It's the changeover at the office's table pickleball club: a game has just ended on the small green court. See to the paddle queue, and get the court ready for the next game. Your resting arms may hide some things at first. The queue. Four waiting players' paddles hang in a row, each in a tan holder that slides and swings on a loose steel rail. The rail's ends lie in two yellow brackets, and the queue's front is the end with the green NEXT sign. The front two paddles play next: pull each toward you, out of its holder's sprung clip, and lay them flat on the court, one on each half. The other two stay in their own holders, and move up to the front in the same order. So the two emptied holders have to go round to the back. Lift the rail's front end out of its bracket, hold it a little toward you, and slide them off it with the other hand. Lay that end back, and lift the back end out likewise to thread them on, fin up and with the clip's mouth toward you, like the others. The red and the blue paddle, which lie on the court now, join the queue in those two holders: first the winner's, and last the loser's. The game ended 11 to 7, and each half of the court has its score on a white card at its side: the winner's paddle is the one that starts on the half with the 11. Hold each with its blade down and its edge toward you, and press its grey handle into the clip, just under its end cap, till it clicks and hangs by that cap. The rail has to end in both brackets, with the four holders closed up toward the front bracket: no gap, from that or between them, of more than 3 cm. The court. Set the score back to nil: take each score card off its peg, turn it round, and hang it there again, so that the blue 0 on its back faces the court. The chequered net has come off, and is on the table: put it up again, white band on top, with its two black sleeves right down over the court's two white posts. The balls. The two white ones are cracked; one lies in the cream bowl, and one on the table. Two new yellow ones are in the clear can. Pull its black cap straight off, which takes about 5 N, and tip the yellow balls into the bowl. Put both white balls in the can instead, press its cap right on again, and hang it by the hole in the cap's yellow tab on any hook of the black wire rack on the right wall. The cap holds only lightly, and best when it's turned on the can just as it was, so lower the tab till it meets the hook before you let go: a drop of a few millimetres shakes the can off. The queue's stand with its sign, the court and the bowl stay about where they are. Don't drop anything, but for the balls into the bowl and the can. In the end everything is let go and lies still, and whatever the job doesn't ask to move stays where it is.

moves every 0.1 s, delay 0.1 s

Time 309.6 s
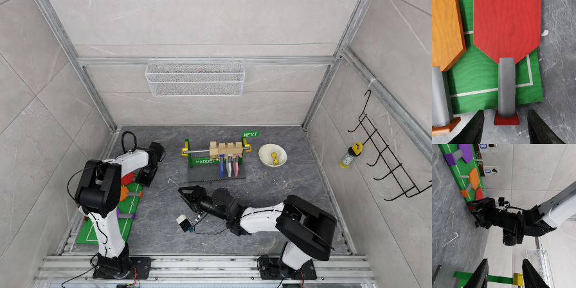C549 R465676340411511545488401501039 L411716375458590509519499598050

hold
hold
hold
L500500500500500500460
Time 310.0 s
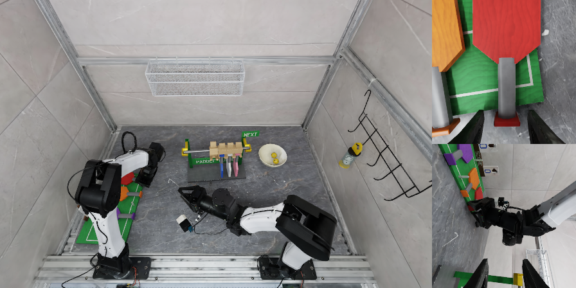C549 R465676340411511545488401501039 L411716375458590510519499598050

L500500500500500500460
L500500500500500500469
L500499500500500500475
L500499500500500500475
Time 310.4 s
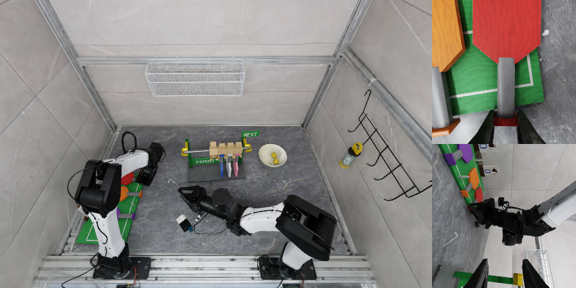C549 R465676340411511545488401501039 L411716375457590509519499598025

L500500500500500500475
L501486499
L501471498500501500490
L509461491499511497490
L518452486499521494490
L529451477498534490490
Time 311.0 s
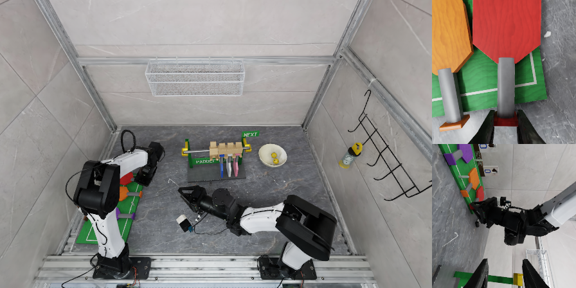C549 R465676340411511545488401501039 L410714374457590508521502598025

L537459466495542489490
L542468459493548490490
L544471460494551490490
L544470462497552490490
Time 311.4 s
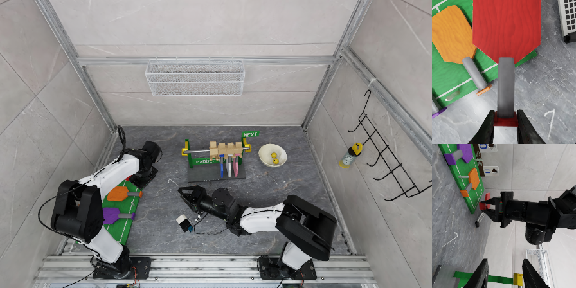C549 R465676340411511545488401501039 L419699364470593520557501582025

L544469463499552490490
L544469462502553492490
L544469462504553493490
L544469461506553494490
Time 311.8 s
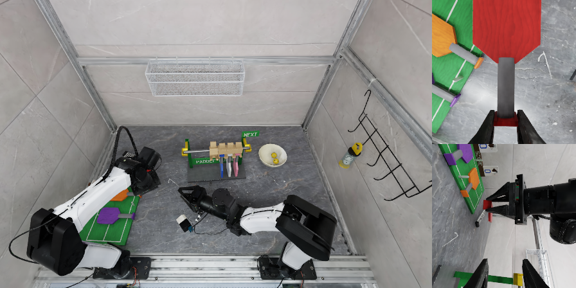C549 R465676340411511545488401501039 L431690353489595530590496544025

L543468462508552494490
L542469462510551495490
L542469461512550495490
L532478474509536496490
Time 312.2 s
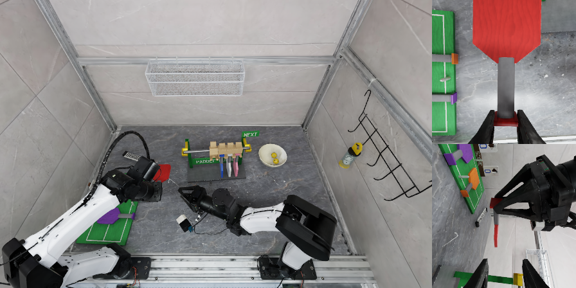C549 R465676340411511545488401501039 L443681341509592538600492494025

L520486486506522496490
L512493496502510496490
L510494499502506496490
L511493500502504495490
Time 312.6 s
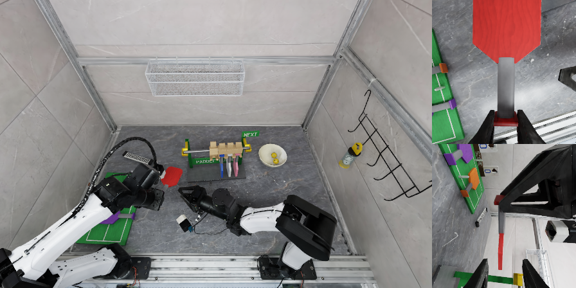C549 R465676340411511545488401501039 L447678336517591539596493472025

L511493500502503495490
L509493501502502495490
L508493502502502495490
L507493503503501496490
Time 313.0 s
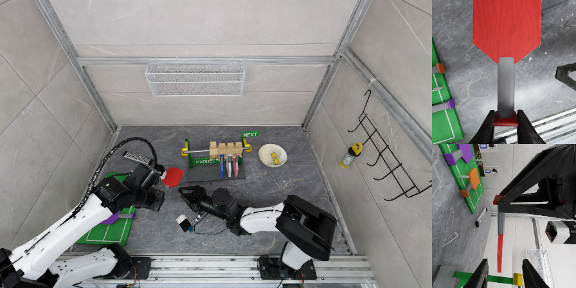C549 R465676340411511545488401501039 L448678335519591538595492470025

L505494503503501497490
L503496503
L502497502
L501499501
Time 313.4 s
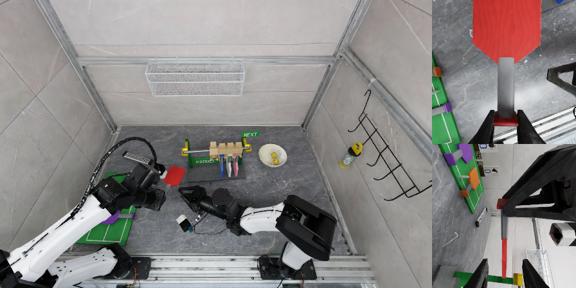C549 R465676340411511545488401501039 L450677335523589539595490469025

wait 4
R497501501
R494501502
R493501503
R491501505499501499500
R489503505
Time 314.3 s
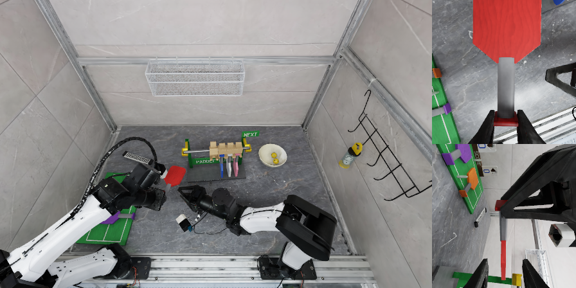C549 R465675341411511545489401501039 L450677336523589539594489469025

R490506504
R489508504
R489509504
R489507504
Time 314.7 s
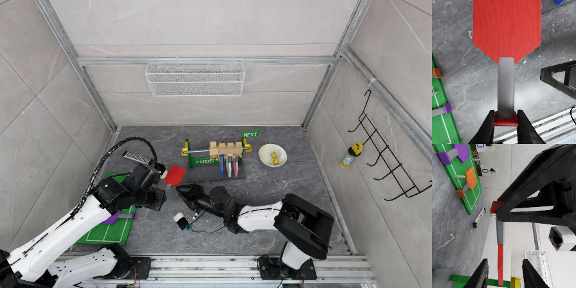C549 R463674342411511545488401501039 L450677336523589539594489469025

R489506504
R489506504
R489506504
R489507504
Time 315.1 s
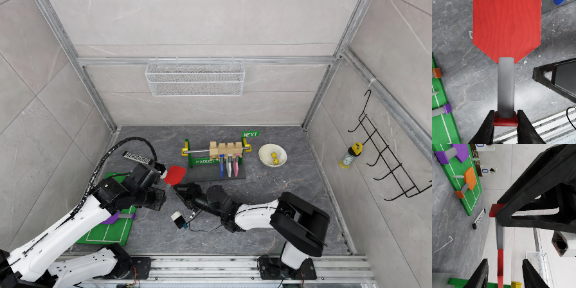C549 R460674343411511545488401501039 L450677336523589540594490469025

R489507504
R490507504
R489507504
R489507505
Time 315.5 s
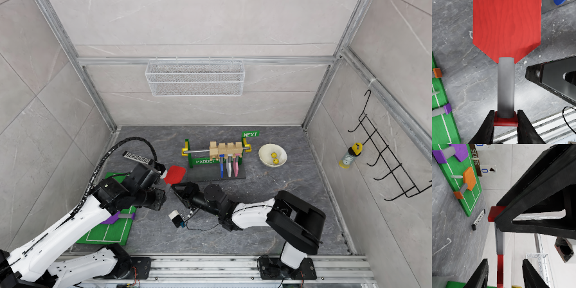C549 R458675344411511545488401501039 L450677336523589540594490469025

R489507504
R489507504
R489508504
R489508504
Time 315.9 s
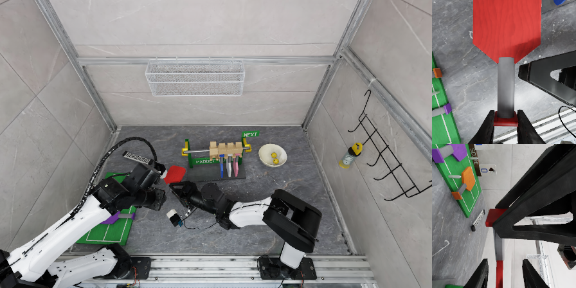C549 R456675345411511545488401501039 L450677336523589540594490469025

R489508504
R489507504
R489507504
R489508504498501499500
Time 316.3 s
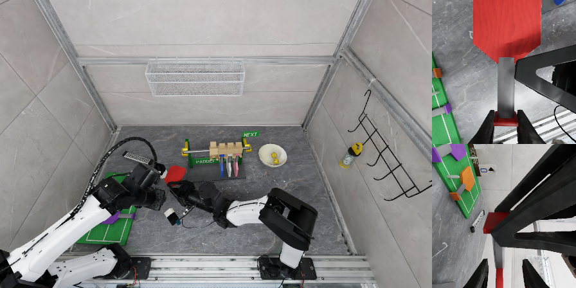C549 R454675346411511545488401501039 L450677336523589540594490469025

R489509504
R489509504
R492508503
R494508502
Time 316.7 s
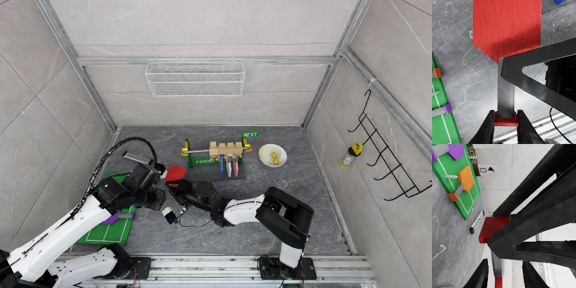C549 R452675347411511545488401501039 L450677336523589540594490469025

R495507501
R495507501
R495507501
R495507501
R496506500
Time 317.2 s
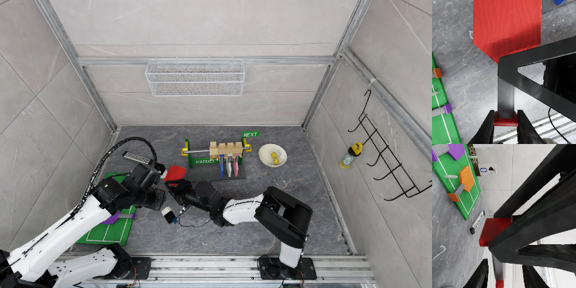C549 R452675347412512545488401502039 L450677336523589540594490469025

R498504500
hold
hold
hold
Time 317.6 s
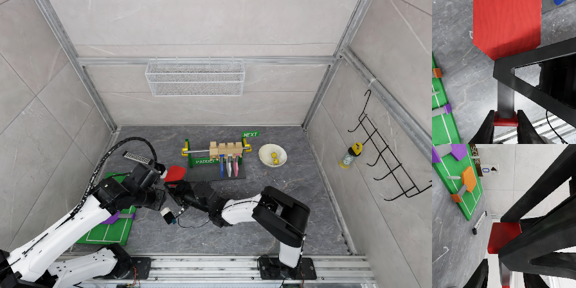C549 R451677347412513545487401503039 L450677336523589540594490469025

R500500500500500500460
R500500500500500500460
R500500500500500500482
R500500500500500500489
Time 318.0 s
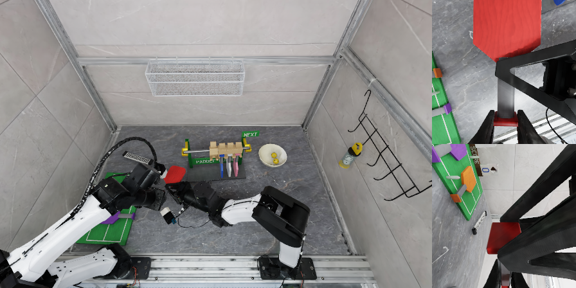C549 R451677347412513545487401503012 L450677336523589540595490469026

R500500500500500500489
R500500500500500500489
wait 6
R518504505490508505490
R535507510480517511490
R553511515471525517490
R565512522465531522490 L498498504
R571512530464536526490 L491499506502496503521
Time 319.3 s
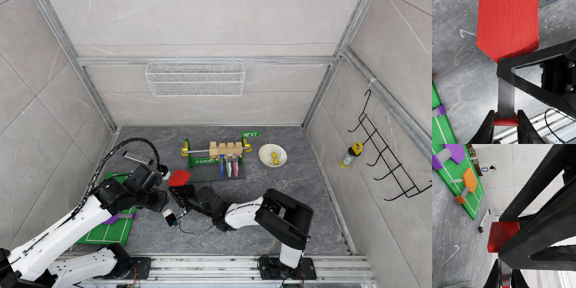C549 R454679345413513548492401513012 L453677334527589537593487465026

R575514534464540528490 L482502504501493506521
R577514538465544530490 L472487498500493509518
R568504532471541533490 L476469491498498506500
R553492522477536538490 L504463507500513499500
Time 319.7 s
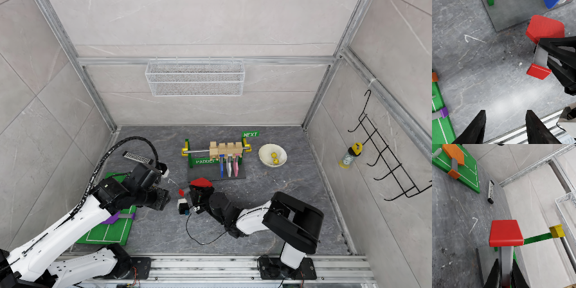C549 R475687352433520572524415546012 L451674336525588540594488467045

R548489517481535540490 L525470524501525496500
R543489514484534542490 L542487537501535495500
R540490511486534543490 L554493543502541493500
R535491508489533544490 L561488546506544488495
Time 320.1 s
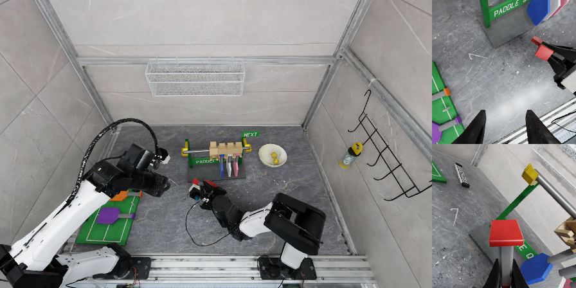C549 R487688357455519587565439546012 L455664345531587538588489453045

R533495507490533543490 L563476548511545483495
R532498507492533543490 L564471550515544480495
R531498508495533543490 L564474549516544480500
R524497506498524532490 L564476548517543479500
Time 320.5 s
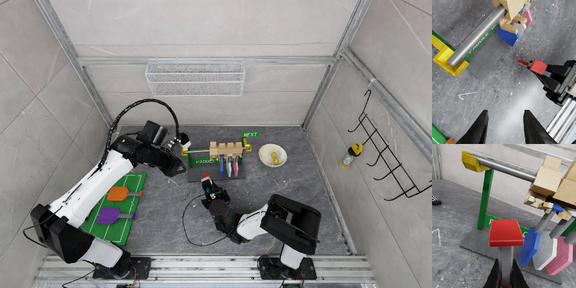C549 R494687359477515596593475526012 L470661362551581528564485425040

R518498504499516520490 L563475547518542479500
R511497510500509511490 L562474546520540477500
R506496518501505506490 L560474545521539477500
R503498525500503502490 L543480526515530481500
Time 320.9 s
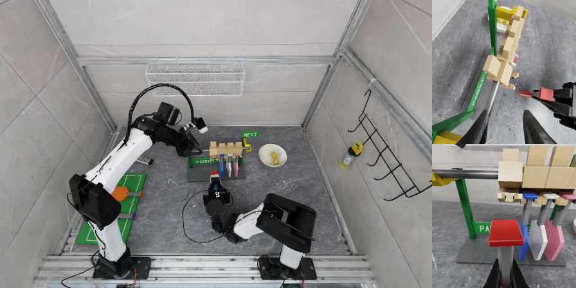C549 R497686361489513599599496512012 L487655379570568519533492406039

R504500529 L527487508509521486500
R500499528 L512492492502514491500
R498500527 L509491491501510492500
R498501518 L508492493500508493500
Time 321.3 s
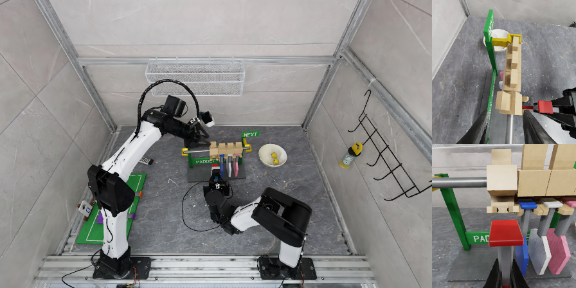C549 R498686370493512599600499508012 L494653385578561513517500401039

R499502510500497498490 L507495494499507494500
R500502503500498498490 L507496495499506495500
R500502502500498497490 L505498497499504496500
R501501502 L504501498498503497500
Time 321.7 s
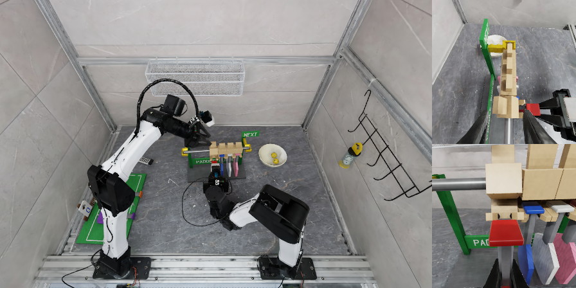C549 R497686373492512599600499509012 L495651384581557510512500401039

R501499502 L502502499
R502499502 L501503500
R502499501
hold
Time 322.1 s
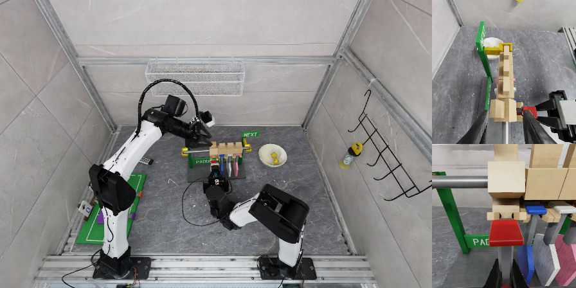C549 R497686373491513599599497510012 L496651383583556507510498401039

hold
hold
hold
hold
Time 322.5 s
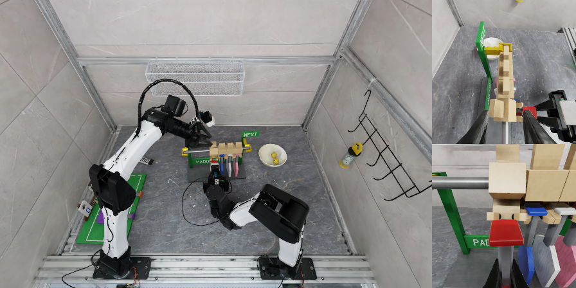C549 R497686373490512599599497510012 L496651383583555507510498400039

hold
hold
hold
hold
hold
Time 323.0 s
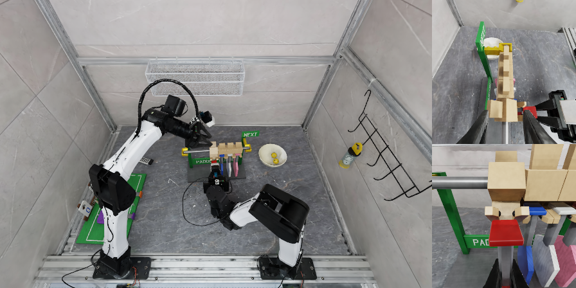C549 R497686373490512599599497510012 L496651383583555507510498400039

hold
R501500498 L501502500500500501513
R501499496 L503505500500500501513
R501499496 L503505500500500501507
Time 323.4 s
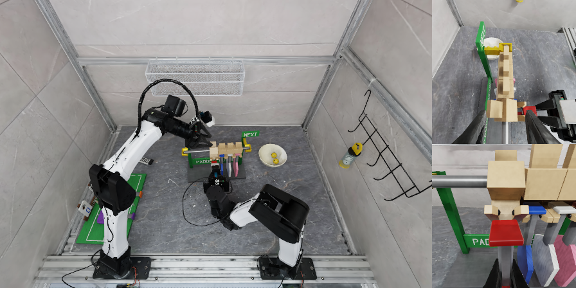C549 R497687373490513599599496510012 L496651383583555507510498400048

R500497496 L504508501500501501517
R500496495 L506511501500501501517
R500495496 L506511501500501501509
R501495497 L506514501
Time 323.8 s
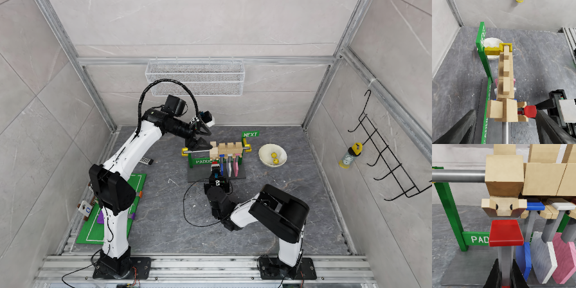C549 R498688373491513599599496510012 L496651384583555507510499400068

R500493497 L507516501
R500493497 L507515501
R500493497 L507514501
R499494497 L509513500
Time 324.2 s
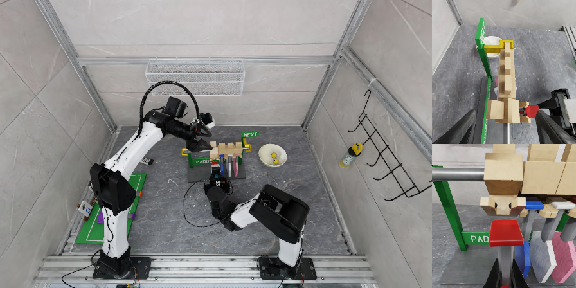C549 R498688372491514599599495510012 L496654384583556507510498401068

R499495497 L508514499
R499497498 L509513499
L509512500
L508511500
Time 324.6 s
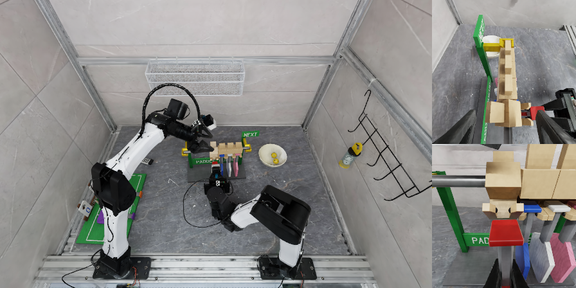C549 R498686372491512599599496510012 L497656384583555507509498400068

L507510499
L506508499
L505507499
L505506498
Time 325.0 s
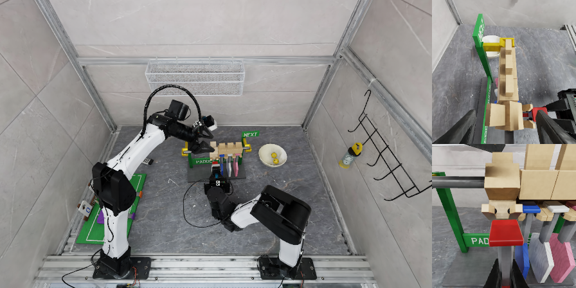C549 R498686372491512599600496509012 L498657385583555507509499400068

L505506498
L504506498
L502504500
L500502501
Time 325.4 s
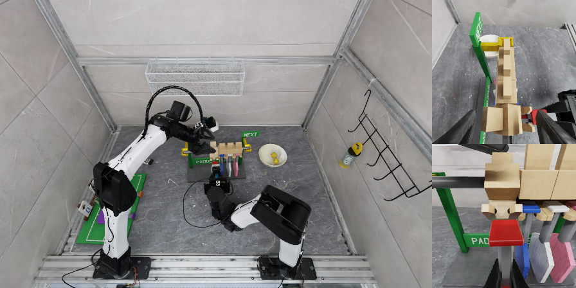C549 R498686372491512599600497509012 L499658384583556507509499400068

hold
hold
hold
L500501500500500500460
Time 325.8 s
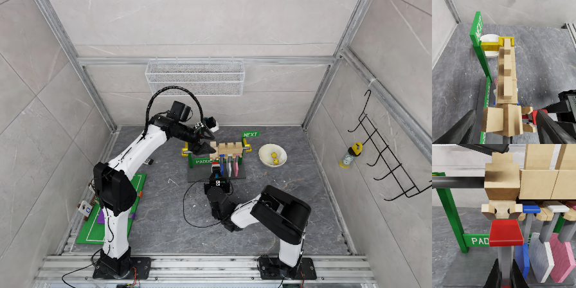C549 R498686372491512599600497509012 L499659384582556507509499400068

L500501500500500500460
L500501500500500500460
L500504493496502500471
L500505491495502501480
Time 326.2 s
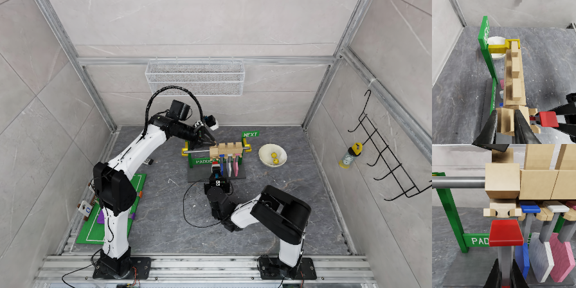C549 R498686372491512599600497509012 L499657387583554512511505401011

L500508486493502502500
L501503492496502500500
hold
L499495504
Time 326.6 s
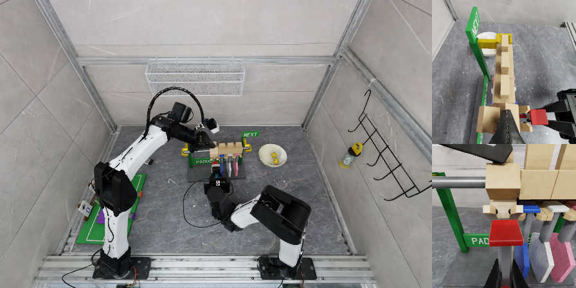C549 R498686372491512599600497509012 L499660383582557505509497400000

L499496506503499499500
L500496506503499499500
L500496505503499499500
L500496505503500499500
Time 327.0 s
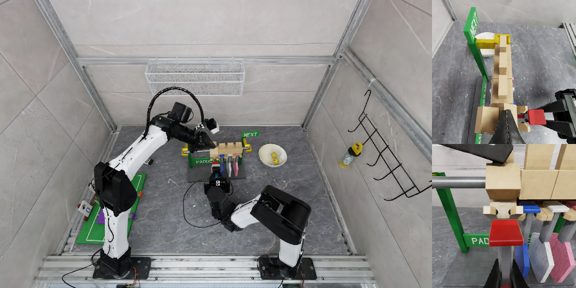C549 R498686372491512599600497509012 L499660383582557505508496400000

L501496504
L500497504
L500497504
L500497503
